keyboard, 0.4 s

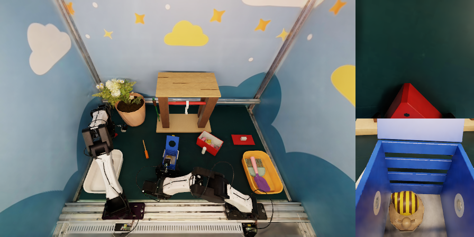R -30 854 339, 15 37 91, 99 -3 -15, 90. L -443 869 556, -12 99 1, 26 4 -96, 55. Camera 884, 2 77 64, 100 -2 0

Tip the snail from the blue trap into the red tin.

R> r1 j1 L> d1 r1 s1 x18
